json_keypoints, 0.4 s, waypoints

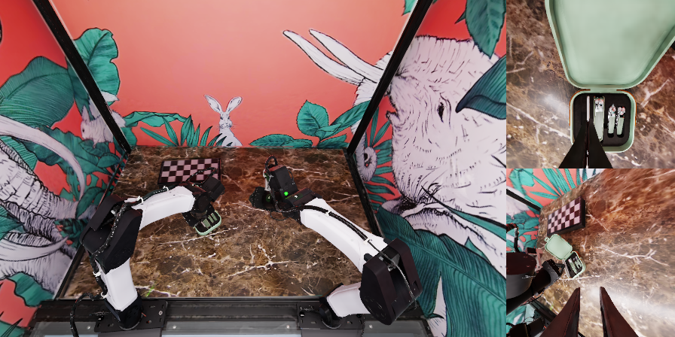R 323 -72 184, 48 48 -74, 7 -86 -51, 25. L 326 148 53, 28 23 -93, 64 -77 0, 2. Camera -105 -49 869, 64 -2 -77, -1 -100 2
{"right": {"points": [265.5, -129.4, 271.9, 321.4, -52.7, 195.2, 324.7, -91.4, 172.2]}, "left": {"points": [292.6, 120.9, 164.6, 332.9, 140.2, 52.7, 319.2, 156.7, 52.7]}}

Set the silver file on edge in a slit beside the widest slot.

{"right": {"points": [266.5, -129.7, 280.3, 324.9, -51.5, 206.7, 328.6, -90.7, 182.6]}, "left": {"points": [291.9, 119.7, 153.2, 326.1, 140.3, 39.6, 313.2, 156.2, 40.4]}}
